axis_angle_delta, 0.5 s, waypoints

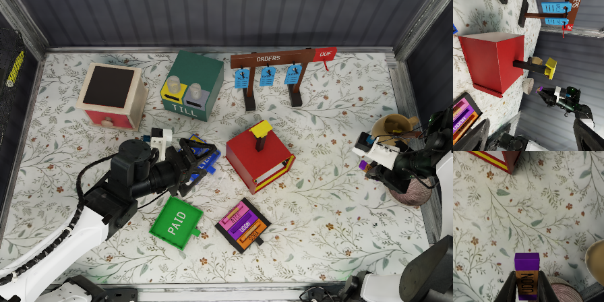R 284 -359 147, 23 33 -92, 87 -50 4, 19. L 289 38 203, 43 -82 -37, 27 -27 92, 86. Camera 1 2 928, 40 -1 -92, -1 -100 1

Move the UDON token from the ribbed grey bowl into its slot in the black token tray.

right position: 0.5 10.0 5.5; rotation: 0.79 -0.48 -0.40 22.0; gripper: 0.5
left position: -1.9 -6.9 4.3; rotation: -0.95 0.15 0.27 21.5; gripper: 8.6
